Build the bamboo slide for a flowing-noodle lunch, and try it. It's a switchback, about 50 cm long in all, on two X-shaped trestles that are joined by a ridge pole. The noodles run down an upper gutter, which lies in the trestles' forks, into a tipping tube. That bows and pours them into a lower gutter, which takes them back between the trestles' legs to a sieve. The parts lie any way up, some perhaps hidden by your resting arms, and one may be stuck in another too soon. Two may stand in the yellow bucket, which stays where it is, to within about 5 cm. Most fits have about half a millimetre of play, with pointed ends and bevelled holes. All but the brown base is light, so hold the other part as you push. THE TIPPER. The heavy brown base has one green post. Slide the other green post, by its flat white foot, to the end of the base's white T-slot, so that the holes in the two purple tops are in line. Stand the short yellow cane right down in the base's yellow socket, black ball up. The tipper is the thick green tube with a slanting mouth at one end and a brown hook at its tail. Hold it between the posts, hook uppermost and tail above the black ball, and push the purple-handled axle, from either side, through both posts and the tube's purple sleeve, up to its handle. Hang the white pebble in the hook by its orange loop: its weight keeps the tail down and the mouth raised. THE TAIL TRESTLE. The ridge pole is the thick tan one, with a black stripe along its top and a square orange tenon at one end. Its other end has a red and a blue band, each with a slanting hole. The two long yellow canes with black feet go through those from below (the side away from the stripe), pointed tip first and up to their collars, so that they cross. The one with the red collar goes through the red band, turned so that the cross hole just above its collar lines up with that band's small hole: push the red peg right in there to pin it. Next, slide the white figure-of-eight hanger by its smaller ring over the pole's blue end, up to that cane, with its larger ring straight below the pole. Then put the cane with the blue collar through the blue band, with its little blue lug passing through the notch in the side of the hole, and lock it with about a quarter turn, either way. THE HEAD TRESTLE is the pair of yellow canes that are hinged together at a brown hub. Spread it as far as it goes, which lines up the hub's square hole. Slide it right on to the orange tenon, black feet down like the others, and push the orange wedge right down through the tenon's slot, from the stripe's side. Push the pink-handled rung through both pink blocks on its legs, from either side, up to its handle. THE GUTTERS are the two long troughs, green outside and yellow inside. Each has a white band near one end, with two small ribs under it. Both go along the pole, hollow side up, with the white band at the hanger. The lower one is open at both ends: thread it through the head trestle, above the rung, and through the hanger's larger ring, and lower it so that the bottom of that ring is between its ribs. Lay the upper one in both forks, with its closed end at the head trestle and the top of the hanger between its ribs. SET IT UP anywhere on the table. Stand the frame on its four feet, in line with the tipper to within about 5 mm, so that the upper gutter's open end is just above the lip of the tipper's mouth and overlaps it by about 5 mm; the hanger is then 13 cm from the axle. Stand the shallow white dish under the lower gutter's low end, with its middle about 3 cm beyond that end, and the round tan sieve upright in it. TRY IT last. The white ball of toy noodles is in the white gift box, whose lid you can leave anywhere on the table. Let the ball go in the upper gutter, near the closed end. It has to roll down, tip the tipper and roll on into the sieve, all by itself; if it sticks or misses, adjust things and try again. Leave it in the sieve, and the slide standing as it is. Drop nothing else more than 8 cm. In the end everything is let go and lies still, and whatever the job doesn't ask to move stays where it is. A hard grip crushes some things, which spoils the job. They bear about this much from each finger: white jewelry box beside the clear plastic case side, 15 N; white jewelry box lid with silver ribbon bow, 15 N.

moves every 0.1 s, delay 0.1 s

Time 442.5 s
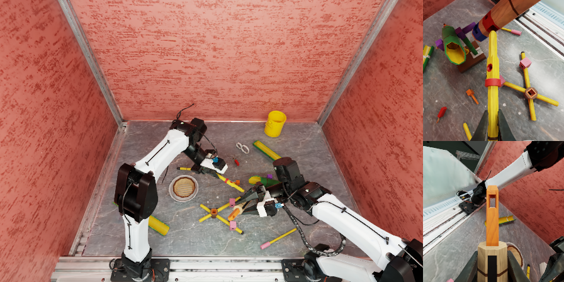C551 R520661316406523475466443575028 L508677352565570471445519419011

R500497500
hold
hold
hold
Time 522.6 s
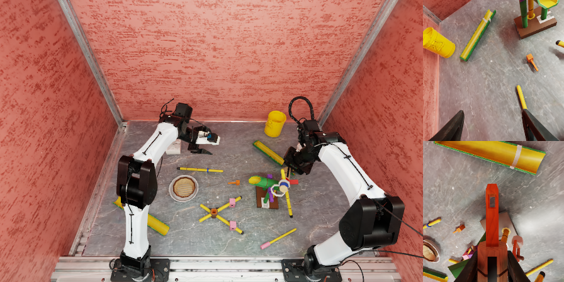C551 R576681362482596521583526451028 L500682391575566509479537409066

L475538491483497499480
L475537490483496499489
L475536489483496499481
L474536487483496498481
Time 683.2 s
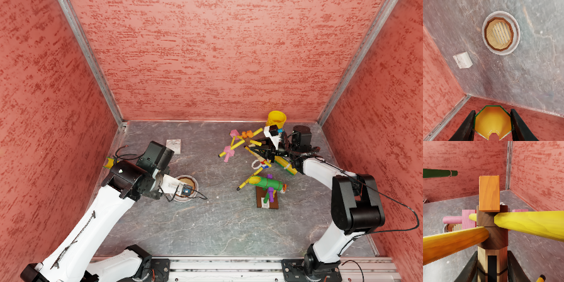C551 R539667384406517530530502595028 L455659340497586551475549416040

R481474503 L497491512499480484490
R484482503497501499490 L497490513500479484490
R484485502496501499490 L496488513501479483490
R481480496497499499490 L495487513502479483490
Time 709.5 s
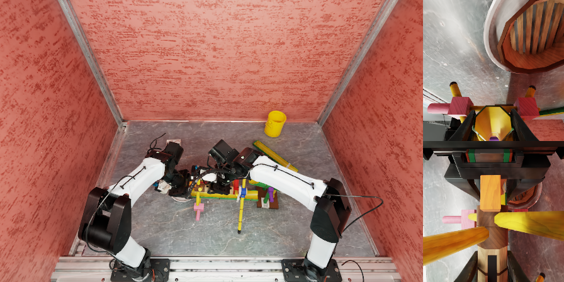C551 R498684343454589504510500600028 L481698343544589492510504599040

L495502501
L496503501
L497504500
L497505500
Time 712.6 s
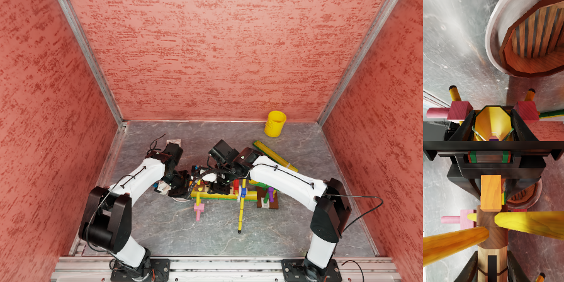C551 R499684343454589504509500600028 L481699343544589492510504599040

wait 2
L500500501500500500522
L500500500500500500522
L494490501500499500521
L488480502
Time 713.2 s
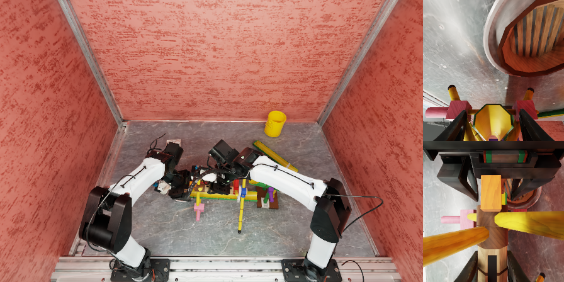C551 R499684343454589504509500600028 L481699343544590492510504599060

L484471501
L481467499
L486477494
L491486491
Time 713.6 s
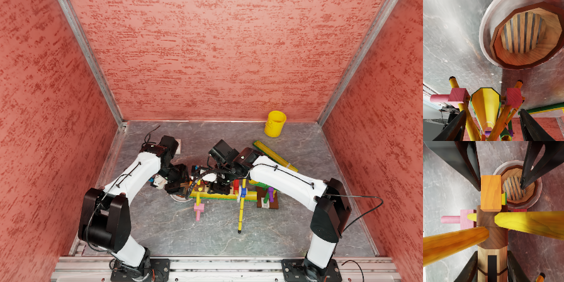C551 R499684343454589504509500600028 L478691346544590494507503600061

L495493490
L497495493
L497494496
L498494497
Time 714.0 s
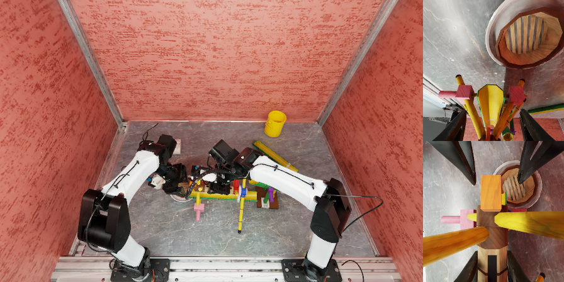C551 R499684343454589504509500600028 L476690345543590491508506599061

L498495497
L499496498
hold
hold
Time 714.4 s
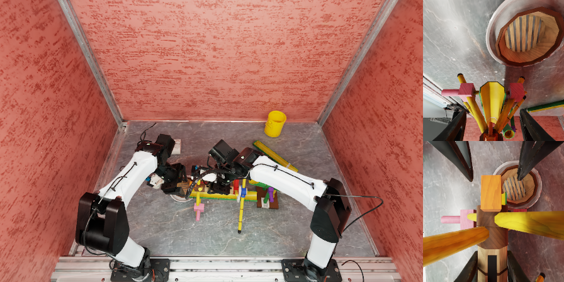C551 R499684343454589504509500600028 L476689344543590493509504600061

hold
hold
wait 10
R500503502 L493502502
R501506505 L486501505
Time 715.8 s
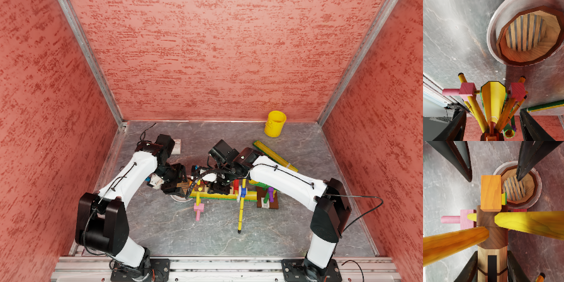C551 R499684343454589505509500600028 L476688344544589492509504599061

R501509507500500499490 L482501507
R501512508 L482501506
R501514509 L487501509
R501513510 L491500512500503501500
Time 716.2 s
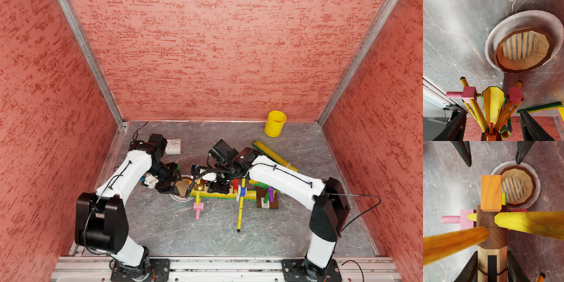C551 R498686345454589505510500600028 L470689346544590493507504600061

R501510510500500498490 L495499516501503500500
R501508511 L497499518
R501505512 L498500518
R500501514 L498500519
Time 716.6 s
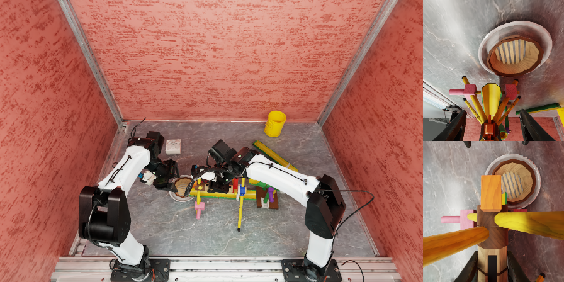C551 R499689347456590504510500599028 L468690350544590493508504600061

R500498515 L499500518
R500497514 L499500519
R500498513 L499500513
R501500511 L500499508
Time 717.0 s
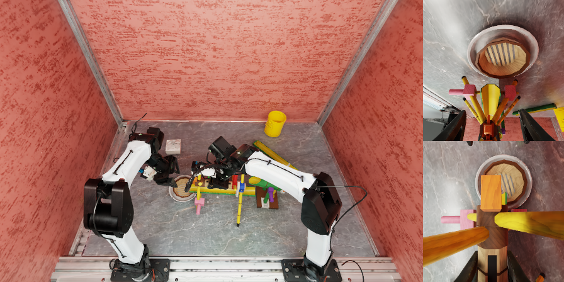C551 R498689352455589506511499599028 L467690355544590493509504600061

R502500506 L500499504
R502501505 L501498504
R502500505 L501498504
R502500505 L501498504
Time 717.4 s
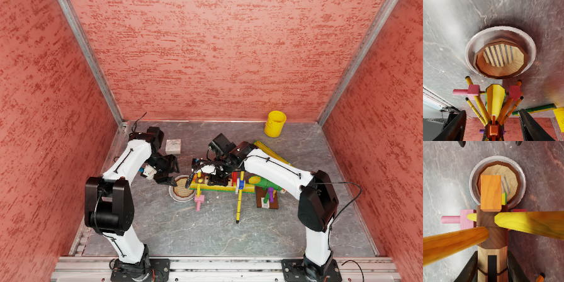C551 R498690355455589506511498599028 L467690356544590493509504600061

R503500506 L501499503
R503500506
R502500506499499498490
R502500503
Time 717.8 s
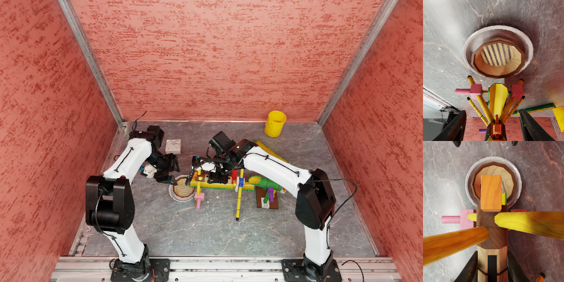C551 R498689357455589507511498599028 L467690357544590492509504599061

R502501500
R503501499
R503501499
R503501499
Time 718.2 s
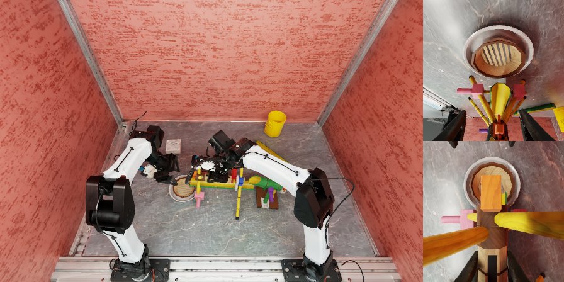C551 R498689358455589506511498599028 L467690356544590492509504599061

R503501500
R502501500
hold
hold
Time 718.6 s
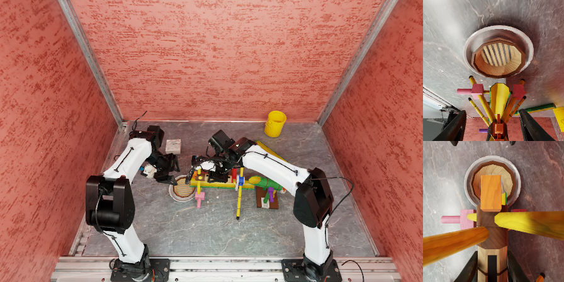C551 R498690358456590506510499599028 L467690356544590492509504599061

hold
hold
hold
hold
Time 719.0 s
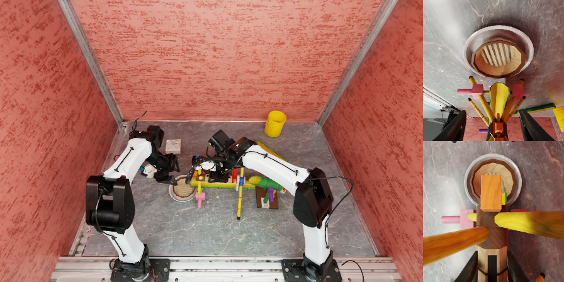C551 R499690358457590505510499600028 L467690356544590492509504599061

R499502499
R498504499500499500490
R498506499
R498508499
R499508500
R500509500500500501490
R500510500500500502490
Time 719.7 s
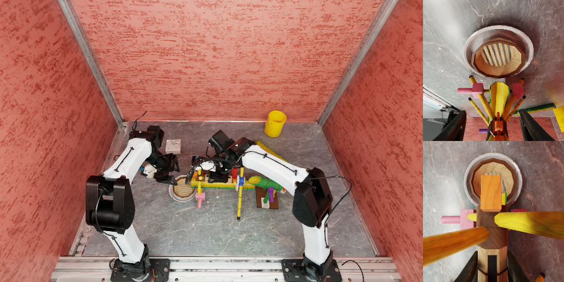C551 R499690358457590505509499600028 L467690356544590492509504599061

R500511499499500503490
R500507499499500503490
R499503499
R500503498
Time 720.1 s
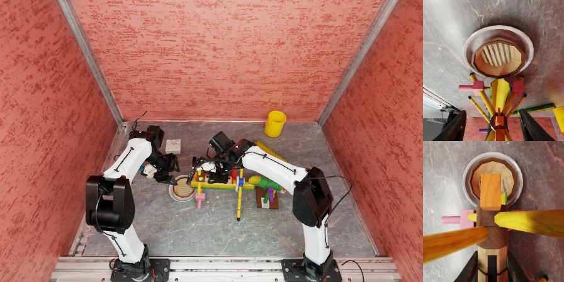C551 R499692358455589505510500600028 L467690356544590492509504599061

R500503498
R500503498
R501503498
R501503498
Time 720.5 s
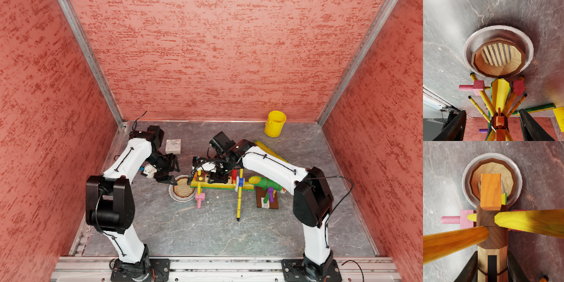C551 R499693359455589505510499600028 L467690356544590492509504599061

R500502498
R500502498
R500502498
R500502498
R500502498
R500502498499500500514
R500502498499500500513
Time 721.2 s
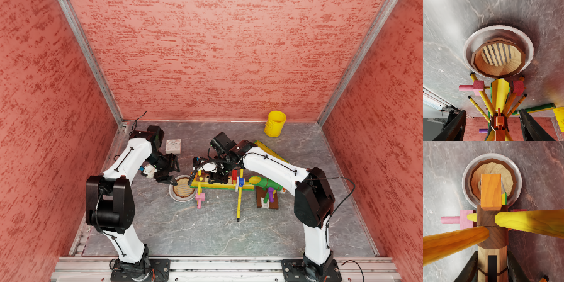C551 R499693358454589505509499600028 L467690356544590492509504599061

R500502498499500500512
hold
R501499501
R502499502
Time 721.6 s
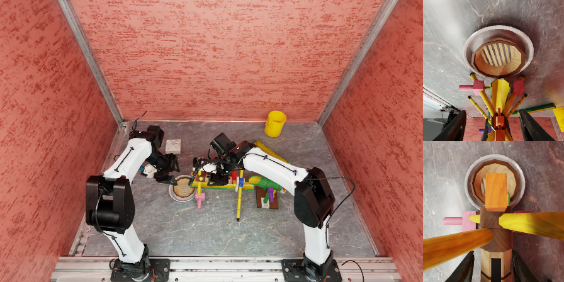C551 R498693358453588504509500600040 L467690356544590492509504599061

R501499501
R501499501
R501499502
R502499502
R501499501
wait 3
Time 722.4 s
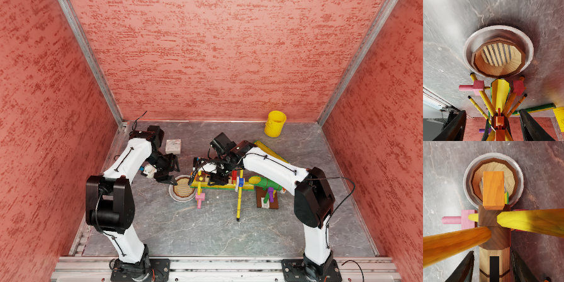C551 R499693358454589504509500600040 L467690356544590492509504599061

hold
R505490500
R511480499
R515471499
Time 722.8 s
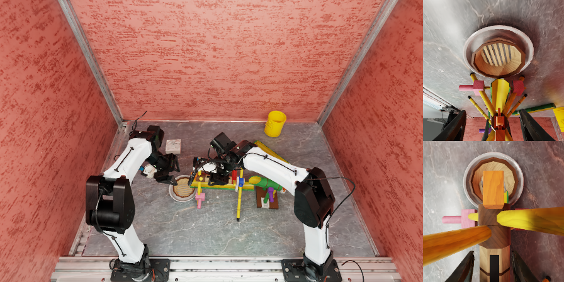C551 R499692358455589504510500600040 L467690356544590492509504599061

R519465498
R515470497
R509478495502498502500
R504487494501497502500
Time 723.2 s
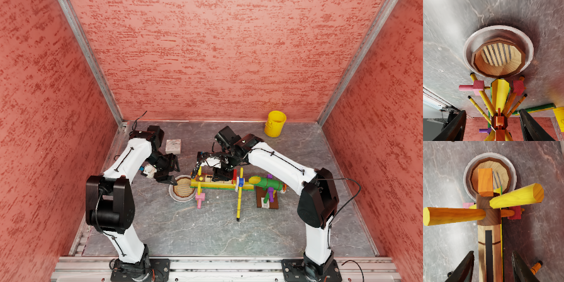C551 R503686359455589505512500599040 L467690356544590492509504599061

R502493495501497501500
R502494495501497501500
R501493496501497502500
R501493497501498502500
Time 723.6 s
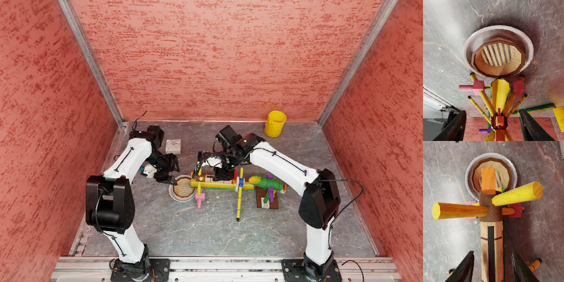C551 R504685358455589505511500599040 L467690357544590492509504599061

R500494497
R500498497
R500502498
R501504499
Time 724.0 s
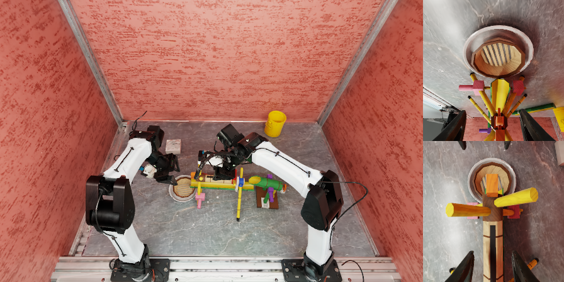C551 R504682358453588506510499600040 L467690357544590492509504599061

R501504500
R500503500
R500502501
hold
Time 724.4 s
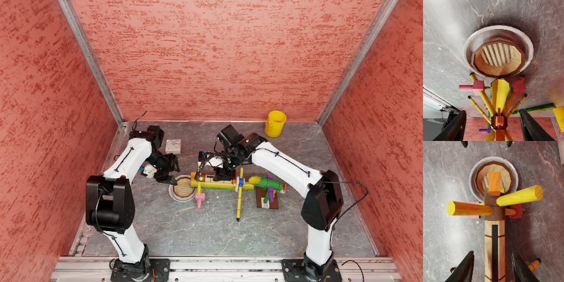C551 R504683357454588505509499600040 L467690357544590492509504599061

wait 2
R511492505500502500507
R521483508500505500507
R533474510500507500511
R539464509501508501508
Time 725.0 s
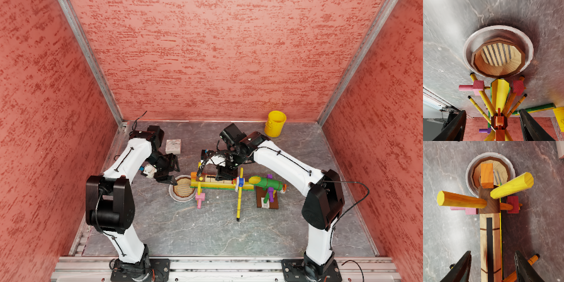C551 R508683359455589505513501599048 L467690357544590492509504599061

R540461507502507501512
R538463505502507501508
R532472503501506500500
R532482506500507500500
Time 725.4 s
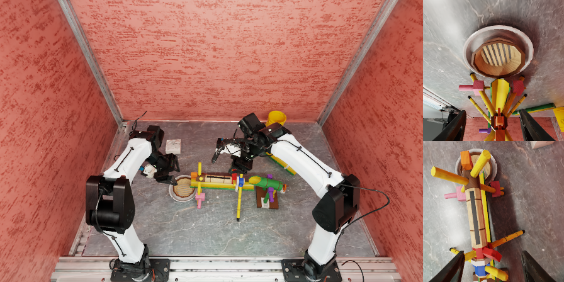C551 R521672364454588512523499597061 L467690357544590492509504599061

R534488511499508500500
R527492509500506500500
R526499514500506500500
R524504517501506500500
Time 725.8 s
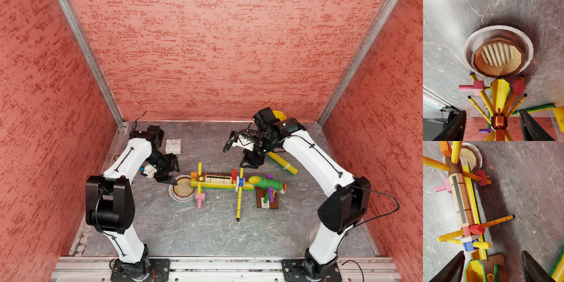C551 R532670368456588516533500594061 L467690357544590492509504599061

R522507517501506500500
R524514521501507500500
R523518524501507501500
R523520527501507501500
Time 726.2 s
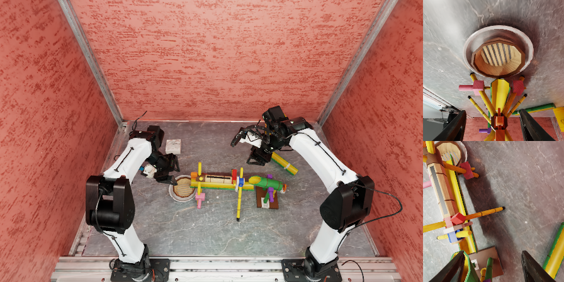C551 R541672373457588519541500591061 L467690357544590492509504599061

R525523529501508501500
R525527529501508500500
R525532528500507500500
R526532527500507500500
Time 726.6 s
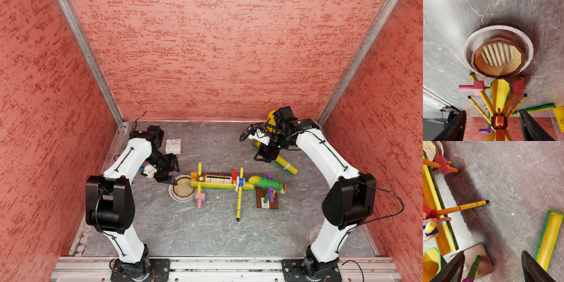C551 R550677380459588525550499587061 L467690357544590492509504599061

R528531526500508500500
R528530524501508500500
R529530523501508500500
R531531522500508500500
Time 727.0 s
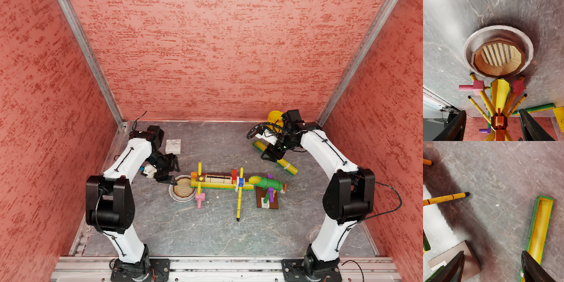C551 R561685386462588529558499581061 L467690357544590492509504599061

R531531521500507500500
R533532519500507500500
R532533516500507500500
R530531514500507500500
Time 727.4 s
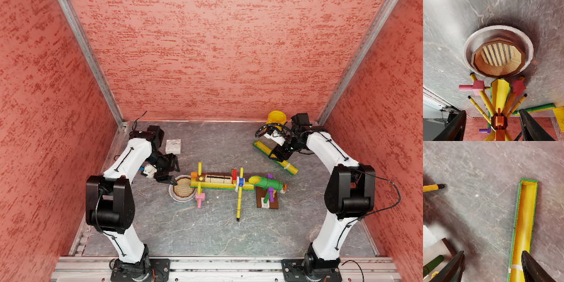C551 R574693392465588533567499574061 L467690357544590492509504599061

R520524511500505500500
R517521509500504500500
R514519508500503500500
R516521506500503500500
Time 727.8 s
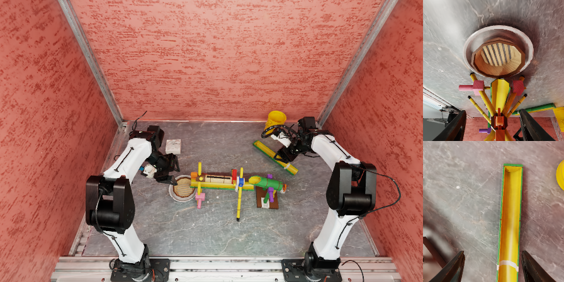C551 R580697394467587536571498570061 L467690357544590492509504599061

R515522505499503500500
R511520504
R508518504499501500500
R507516504
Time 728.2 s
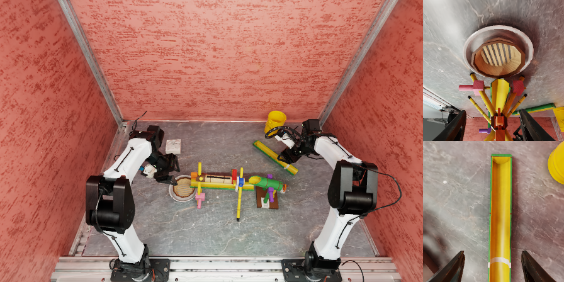C551 R585700395469587538574497567061 L467690357544590492509504599061

R507517503498501500500
R507517502498502500500
R506517502
R504515501
